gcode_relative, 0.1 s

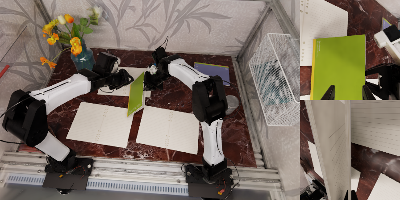R 369 8 108, -5 60 -80, 2 -80 -61, 2. L 371 79 167, 52 -50 -69, 4 -79 61, 37. Camera -162 -43 860, 53 2 -85, 6 -100 2

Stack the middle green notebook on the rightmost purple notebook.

T1 G91 G1 X0.3 Y-0.3 Z4.2 A0.1 B0.0 C-0.2 S0.0
T2 G91 G1 X3.5 Y14.3 Z0.2 A1.1 B0.7 C-0.7 S39.9
